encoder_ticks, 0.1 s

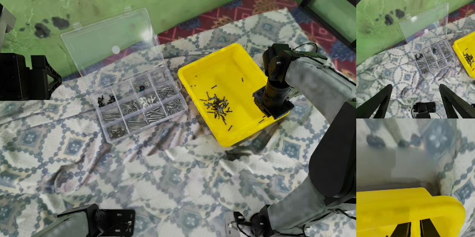R joints -3 112 77 -60 14 58, 336 -287 34, -7 -24 -97, -86 -48 18, 16. L joints 13 79 103 -86 6 11, 280 279 317, 49 1 -87, 2 -100 0, 92. Camera 93 1 622, 35 1 -94, 2 -100 -1
2014,3319,2930,1370,2205,2703,16,2201,2949,3225,1073,2114,2172,92

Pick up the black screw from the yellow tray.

2012,3322,2915,1389,2209,2707,19,2201,2949,3225,1073,2114,2172,92
